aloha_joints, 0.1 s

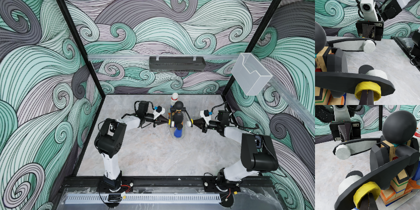R joints -5 90 41 9 -74 -33, 332 -172 157, 31 93 -18, 94 -33 -10, 0. L joints -22 108 63 13 69 25, 332 -2 165, -7 -98 -18, -99 6 10, 0. Camera -138 68 869, 66 -1 -75, 0 -100 0
[-0.383, 1.887, 1.098, 0.224, 1.205, 0.436, 0.00, -0.086, 1.570, 0.709, 0.150, -1.285, -0.576, 0.00]

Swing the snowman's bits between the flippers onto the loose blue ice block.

[-0.401, 1.965, 1.110, 0.234, 1.182, 0.428, 0.00, -0.063, 1.641, 0.723, 0.132, -1.275, -0.591, 0.00]
